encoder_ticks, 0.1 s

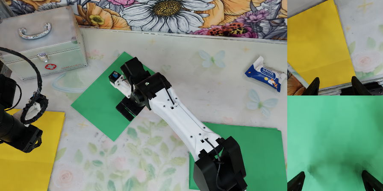R joints 38 151 136 -56 -7 -17, 445 68 23, 17 30 -94, 83 -56 -2, 94. L joints 8 91 71 -70 0 27, 272 342 120, -1 0 -100, -33 -94 0, 55. Camera 149 3 772, 40 3 -92, 8 -100 0
2475,3767,3599,1406,1967,1859,94,2139,3087,2855,1251,2046,2355,55

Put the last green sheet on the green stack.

2475,3785,3598,1399,1984,1860,93,2139,3087,2855,1251,2046,2355,56
